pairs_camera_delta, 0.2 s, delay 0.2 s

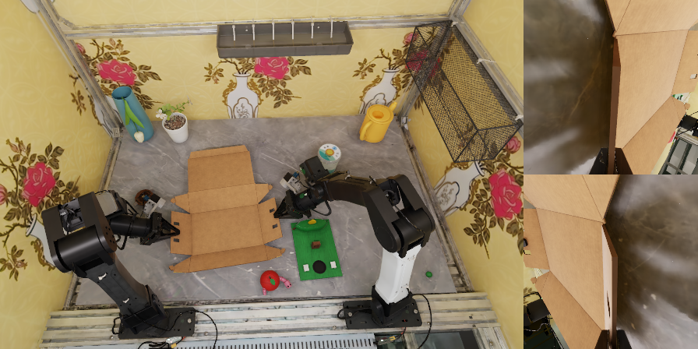R 53 128 954, -75 47 47, 64 35 68, 4. L -268 180 933, 79 25 56, 60 -52 -61, 3. Camera 919, -2 -55 -84

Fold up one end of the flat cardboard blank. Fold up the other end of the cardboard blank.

R: position x=+0 y=+5 z=+3 rotation rx=-0.3 ry=-0.7 rz=+0.1 grip=-4 | L: position x=+2 y=+0 z=+4 rotation rx=+0.3 ry=+0.0 rz=-0.1 grip=-3
